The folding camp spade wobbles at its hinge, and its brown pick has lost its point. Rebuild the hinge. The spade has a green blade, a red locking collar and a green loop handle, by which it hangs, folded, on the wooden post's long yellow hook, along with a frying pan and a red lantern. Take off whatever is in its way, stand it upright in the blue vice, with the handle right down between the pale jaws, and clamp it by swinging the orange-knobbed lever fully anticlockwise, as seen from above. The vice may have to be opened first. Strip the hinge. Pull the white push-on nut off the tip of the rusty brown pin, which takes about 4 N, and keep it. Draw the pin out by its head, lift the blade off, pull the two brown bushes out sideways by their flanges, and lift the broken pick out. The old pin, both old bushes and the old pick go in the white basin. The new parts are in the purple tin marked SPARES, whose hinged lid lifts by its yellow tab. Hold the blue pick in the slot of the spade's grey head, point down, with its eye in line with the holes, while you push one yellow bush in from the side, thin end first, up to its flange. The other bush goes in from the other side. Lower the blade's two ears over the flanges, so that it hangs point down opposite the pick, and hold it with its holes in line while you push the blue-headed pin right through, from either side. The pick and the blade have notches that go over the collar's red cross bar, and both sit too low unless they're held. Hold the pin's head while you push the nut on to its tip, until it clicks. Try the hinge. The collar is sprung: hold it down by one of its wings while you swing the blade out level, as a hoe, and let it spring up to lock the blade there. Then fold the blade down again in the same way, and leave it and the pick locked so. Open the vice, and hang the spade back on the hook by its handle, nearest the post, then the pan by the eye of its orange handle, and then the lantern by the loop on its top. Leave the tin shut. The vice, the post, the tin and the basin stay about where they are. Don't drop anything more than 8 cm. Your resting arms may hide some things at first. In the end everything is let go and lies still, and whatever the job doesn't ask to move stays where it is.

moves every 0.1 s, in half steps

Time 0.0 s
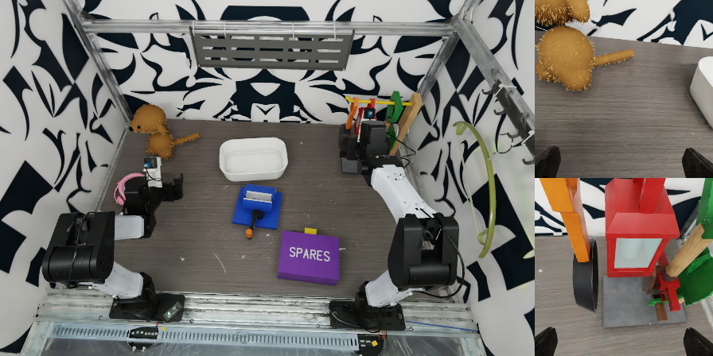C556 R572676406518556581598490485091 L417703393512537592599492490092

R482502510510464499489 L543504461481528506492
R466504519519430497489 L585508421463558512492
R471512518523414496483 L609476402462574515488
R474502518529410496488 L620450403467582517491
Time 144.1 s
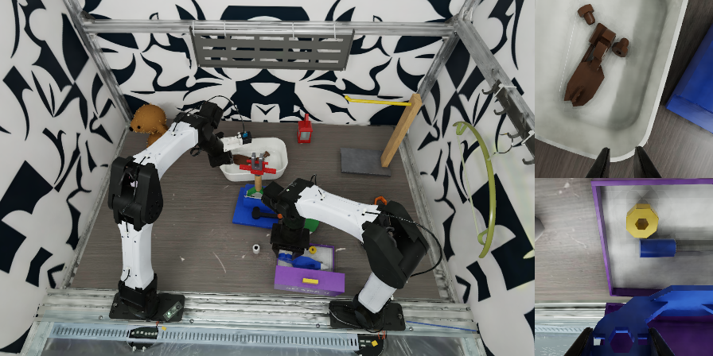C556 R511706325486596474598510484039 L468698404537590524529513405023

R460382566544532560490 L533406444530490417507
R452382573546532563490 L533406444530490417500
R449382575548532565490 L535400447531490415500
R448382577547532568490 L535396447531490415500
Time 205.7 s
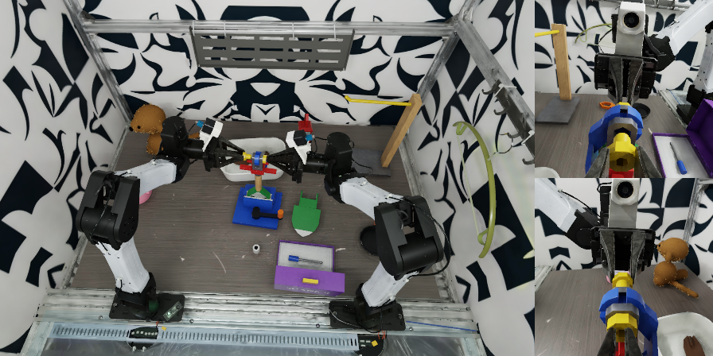C556 R499663379401505516516500599007 L483662382599500485485495401021

R500506503
R501506501
hold
hold
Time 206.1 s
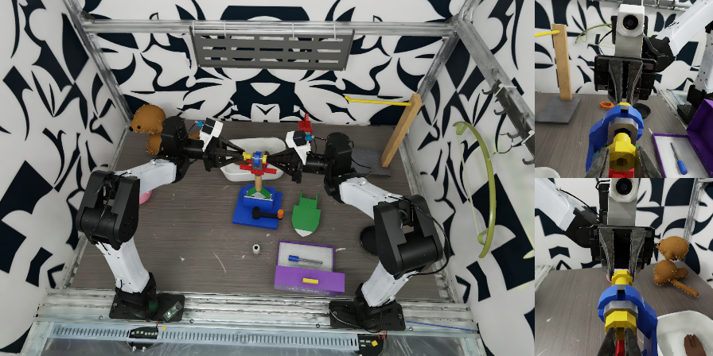C556 R499663379401505516516501599007 L483662382599500485485495401021

hold
L500504500
L503504500
L503504500
L503504500
L507504499
L509504498
L513504496
L514504495
L510504496
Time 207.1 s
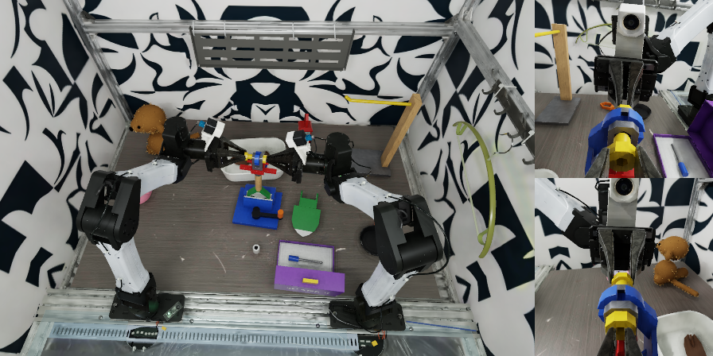C556 R499663379401505516516501599007 L484662381599500485485495401021

L507504499
L504504499
L504502499
L504502499
L504502499
L504502499
hold
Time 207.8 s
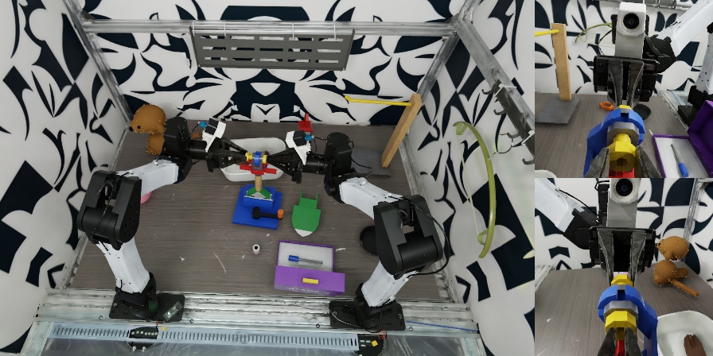C556 R499663379401505516516501599007 L484662381599500485485495401021

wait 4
L503500500
L506500500
R497500500 L510500499
R496502501499498499500 L511500498
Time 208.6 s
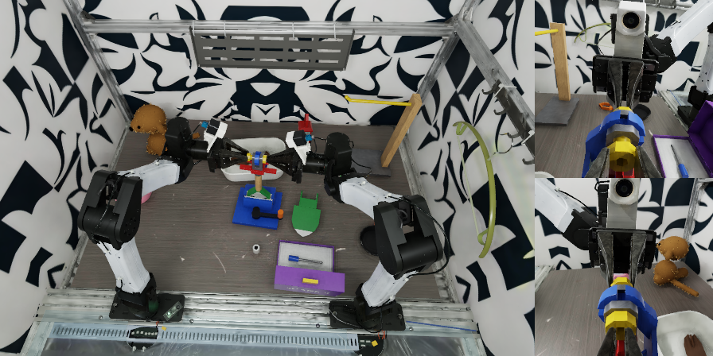C556 R499663379401505516516500599007 L486662381599500485485495401021

R494502503 L510500499
R493502504 L510500499
R493498504 L507500499
R494494503 L506500500
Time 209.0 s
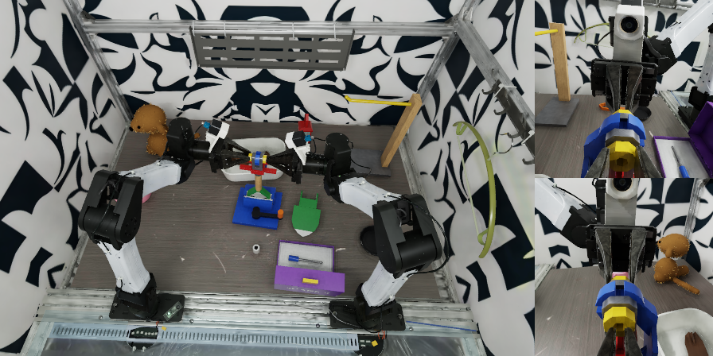C556 R498665379401506516516501599007 L487662381599500485485495401021

R494492503 L504500502
R494490503 L506500500
R494490503 L504500499
R496492501 L504500499
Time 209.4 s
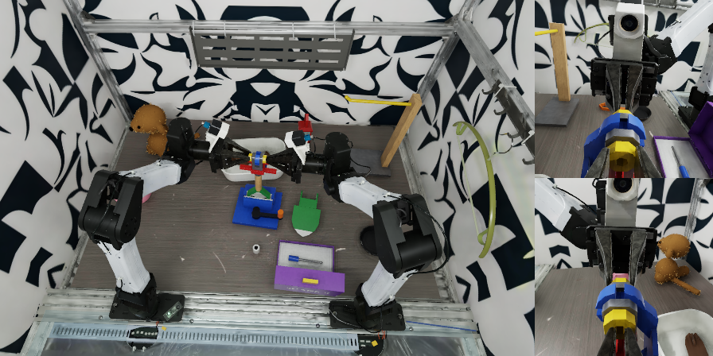C556 R498664379401506515515501599007 L487662381599500485485495401021

R496494501
R497494500
R497494500
R497496500
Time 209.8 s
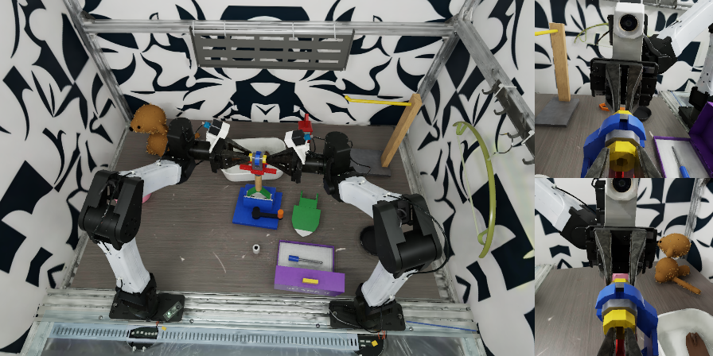C556 R498664379401506515515502599007 L487662381599500485485495401021

R497494500
R497494500
R497496500
R497496500
R497496500
R499496501
R499496501 L501500501500500500516
R497496500 L501500501500500500516
R497496500 L501500501500500500514
L491498502
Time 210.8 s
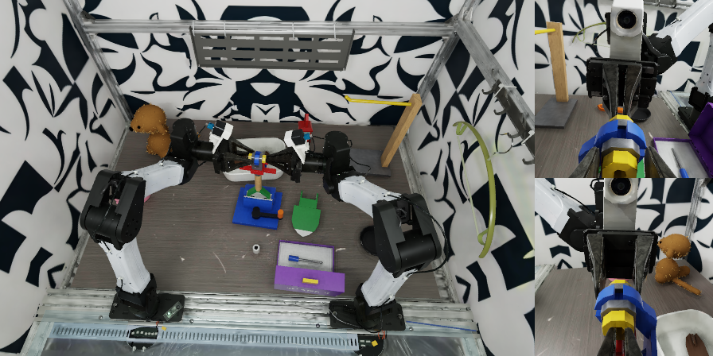C556 R498664379401506515515502599007 L489662380599500485485495401036

L487498504
L489498502
L489498502
L491498502
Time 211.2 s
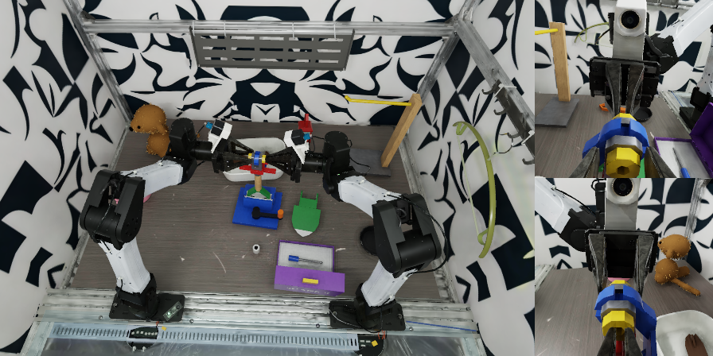C556 R498664380401506515515501599007 L488662381599500486486495401036

R533506495494502497500 L465504500500502500500
R563516492488504495500 L434508498499506501500
R578540494472522484506 L433518491497504503500
R585562496457538474507 L447526477494504505500
